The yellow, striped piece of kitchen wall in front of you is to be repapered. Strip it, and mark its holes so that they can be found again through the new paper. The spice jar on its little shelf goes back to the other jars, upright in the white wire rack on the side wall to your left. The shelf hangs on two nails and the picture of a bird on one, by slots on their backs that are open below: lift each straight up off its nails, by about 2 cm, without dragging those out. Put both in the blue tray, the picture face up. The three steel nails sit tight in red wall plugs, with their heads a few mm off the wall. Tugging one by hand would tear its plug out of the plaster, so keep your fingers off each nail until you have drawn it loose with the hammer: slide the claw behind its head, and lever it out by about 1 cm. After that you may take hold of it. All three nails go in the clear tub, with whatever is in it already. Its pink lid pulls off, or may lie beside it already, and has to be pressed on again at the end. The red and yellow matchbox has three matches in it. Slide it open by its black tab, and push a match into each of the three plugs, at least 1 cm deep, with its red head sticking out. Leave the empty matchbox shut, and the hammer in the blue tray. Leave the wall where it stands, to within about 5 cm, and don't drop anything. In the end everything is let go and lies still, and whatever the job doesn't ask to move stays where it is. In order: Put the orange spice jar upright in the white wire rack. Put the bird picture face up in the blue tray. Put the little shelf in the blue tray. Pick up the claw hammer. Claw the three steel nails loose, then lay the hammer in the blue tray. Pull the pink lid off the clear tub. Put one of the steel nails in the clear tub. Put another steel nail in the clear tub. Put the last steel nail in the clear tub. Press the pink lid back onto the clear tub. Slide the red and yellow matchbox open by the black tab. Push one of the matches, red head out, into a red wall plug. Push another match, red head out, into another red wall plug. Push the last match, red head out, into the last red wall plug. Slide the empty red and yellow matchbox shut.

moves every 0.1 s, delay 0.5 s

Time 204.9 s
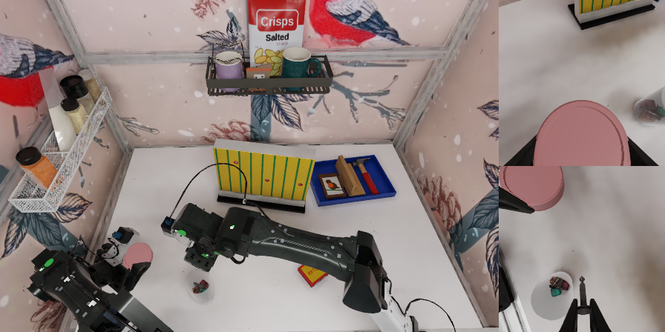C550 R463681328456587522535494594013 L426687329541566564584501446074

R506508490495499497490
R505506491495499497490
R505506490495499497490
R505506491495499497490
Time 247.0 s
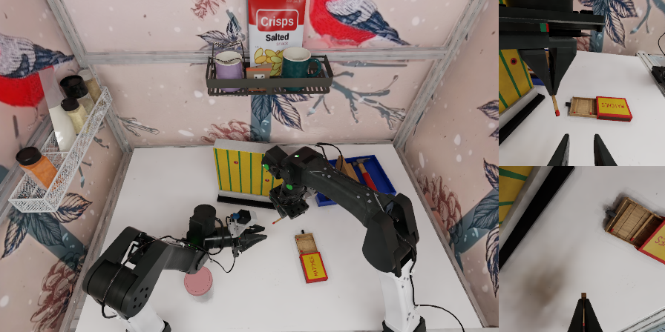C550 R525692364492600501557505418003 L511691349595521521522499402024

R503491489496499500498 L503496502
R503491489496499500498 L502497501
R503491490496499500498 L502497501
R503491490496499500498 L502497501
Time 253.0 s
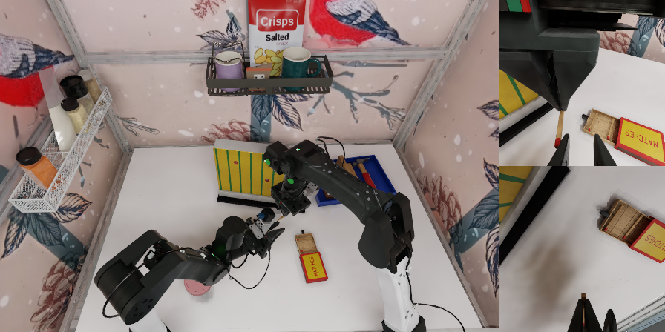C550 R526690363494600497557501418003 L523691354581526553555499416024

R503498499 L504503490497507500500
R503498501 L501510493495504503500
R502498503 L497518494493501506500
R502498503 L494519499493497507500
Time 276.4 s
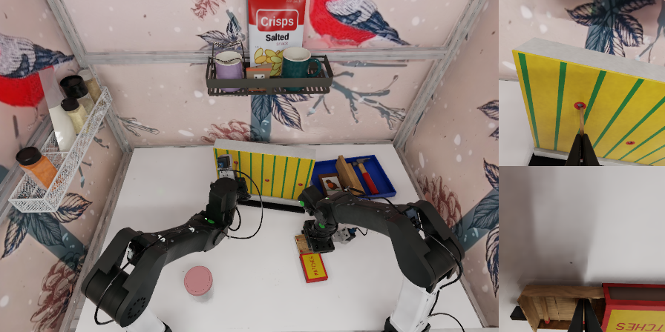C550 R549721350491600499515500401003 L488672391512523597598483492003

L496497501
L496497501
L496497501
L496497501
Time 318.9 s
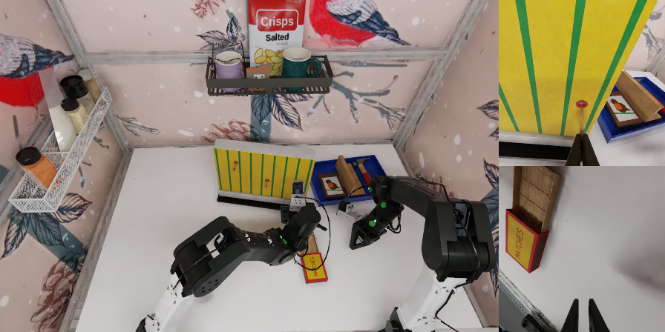C550 R578712347461589476574546550011 L539691383518523596598484485003

L497497506
L497497506
L497496506
L498497506
L498497506
L498497506
L503497501501501498498
L507498496500502499498
L507498496
L506495497502502497498
L506492498503501496498
L505492499503501496498
L504492500502501496498
L501492502502500497498
L499492504502500497498
L499492505502500497498
L497492507502499497498
L495492509502499497498
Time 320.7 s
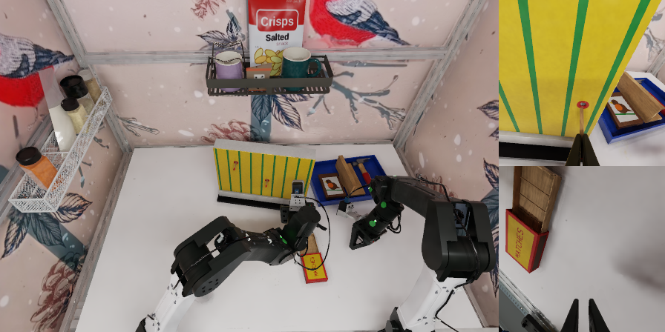C550 R578712347461589476574546550011 L539691383518523596598484486003

L494492509502498497498
L494492509502498497498
L495492509502498497498
L495492509502498497498
L495492509502499497498
L495492509502499497498
L495492509502498497498
L495492509502498497498
L495492509502498497498
L500465508508499489498
L504439507513499481498
L504431507515499478498
L504423507517498476498
L504415506519498473498
L503408506520498471498
L501407506520498471498
L499406507519498472498
L508453500509503486498
L516499493499509500498
L492499506499498501498
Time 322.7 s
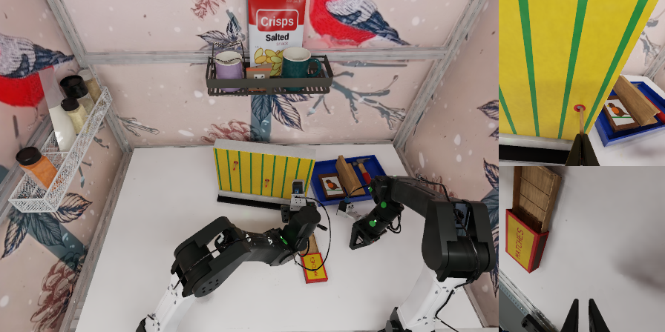C550 R578712347461589476574546550011 L540689383518520596597481485003

L467498518500487503498
L478500514501494509498
L491502509501501515498
L490502509502502521498
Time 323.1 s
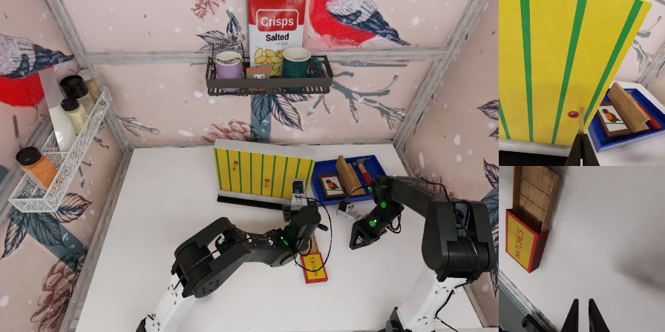C550 R578712347461589476574546550011 L541686383519516597596477485003

L489502510503502524498
L491505509501500525498
L493508509500498524498
L494510509498496523498
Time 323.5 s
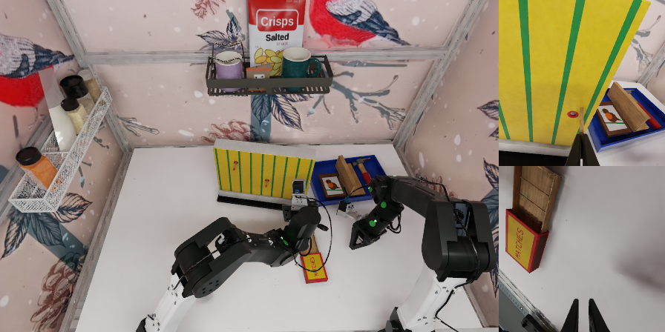C550 R578712347461589476574546550011 L541687383520516597596479484003

L495513510498495522498
L495513510498496517498
L493513510498497512498
L493512510497499509498
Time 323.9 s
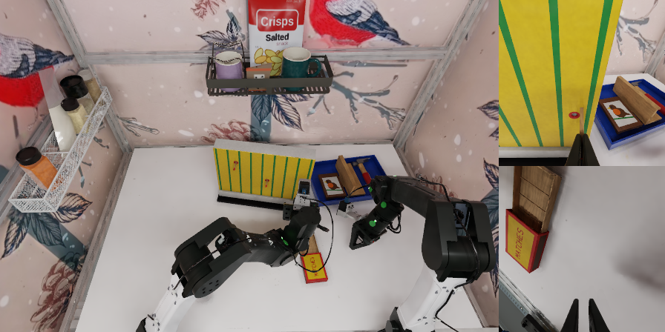C550 R578712347461589476574546550011 L541687383519517597598497481003

L493513510497499507498
L493513510497500507498
L493512510497500506498
L493513510497500506498
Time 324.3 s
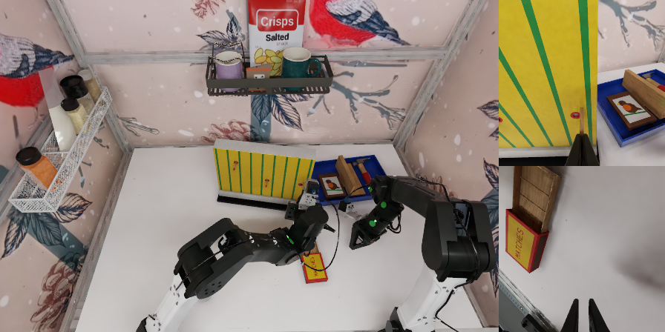C550 R578712347461589476574546550011 L542687383513518597598511485003

L493513510497499506498
L498506502499500504498
L503501494500500503498
L504502492500500504498
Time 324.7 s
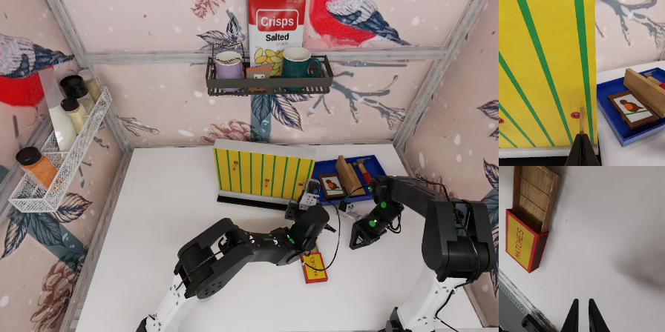C550 R578712347461589476574546550011 L542687383512519597598513485003

L505503489500500505498
L505506489499500506498
L505508490498502507498
L506509492497503507498
L505509494497503506498
L504507496498503505498
L503504498498502504498
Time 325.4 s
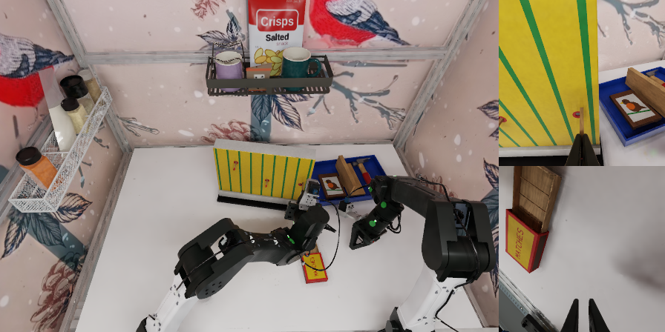C550 R578712347461589476574546550011 L541687383511519598598514487003

L503503499499502503498
L502502500499502503498
L502500500
L503500499
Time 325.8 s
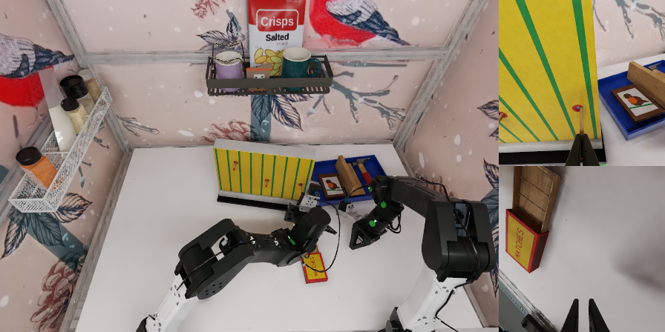C550 R578712347461589476574546550011 L541689382510521597597518486003

L504500498
L505500497499503502498
L505500496499503502498
L505500497
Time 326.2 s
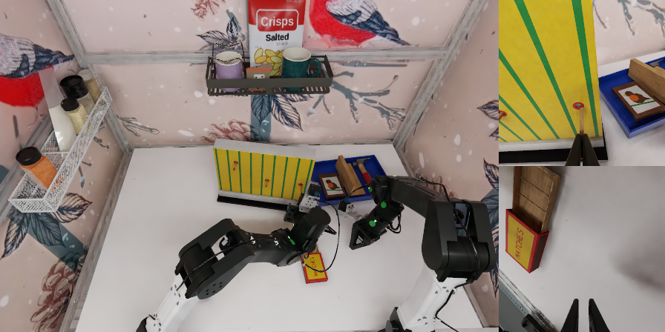C550 R578712347461589476574546550011 L540690382509522597597519486003

L505500497
L505499497
L505499497
L505499497
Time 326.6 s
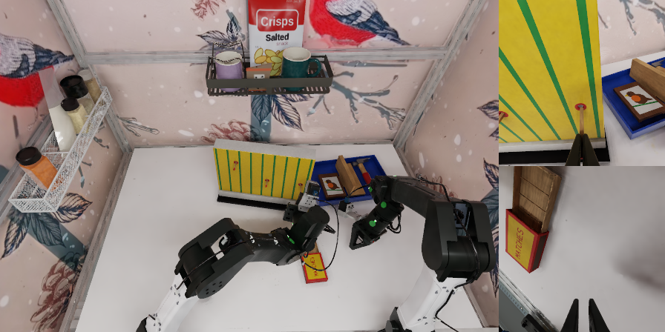C550 R578712347461589476574546550011 L540690383509522597597519487003

L505499497
L505499497
L505499497
L504498497
L503497498
L503497498
L503497498
L503496498
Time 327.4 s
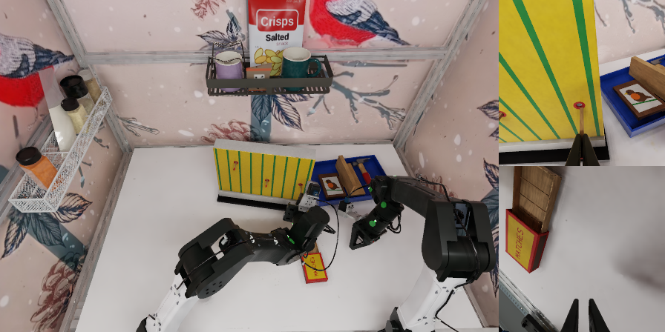C550 R578712347461589476574546550011 L540690382510523597597520485003

L503496498
L503496498
L503496498
L502496499
L502496499
L502496499
L502496499
L501496500
L501497500
L501497499
L501497499
L501497499
L501497499
L501497499
L501497499
L501497500
L501497500
L501497499
L501497499
L501498499
L501497500
L500497500
L500496500501499498498
L499494501502498498498
L499494501502498498498
L499494501502498498498
L499495500502498498498
L499495500502498498498
L499495500
L499496501
L499497501
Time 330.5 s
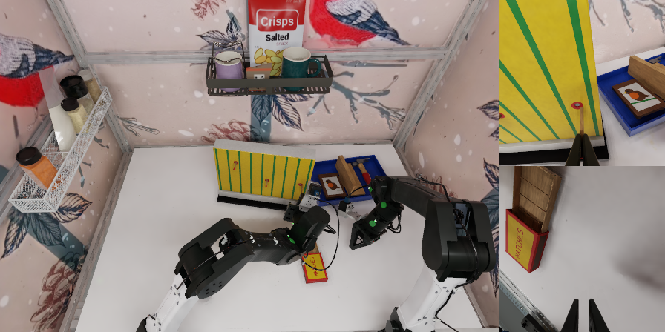C550 R578712347461589476574546550011 L541690382510523597597521485003

L499497501
L499497501
L499497501
L499497501
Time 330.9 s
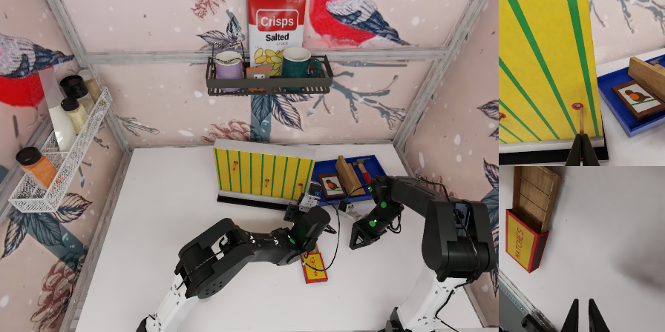C550 R578712347461589476574546550011 L541690382510523597597520485003

L499497501
hold
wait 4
L501503499499501501498
L501505499498502502498
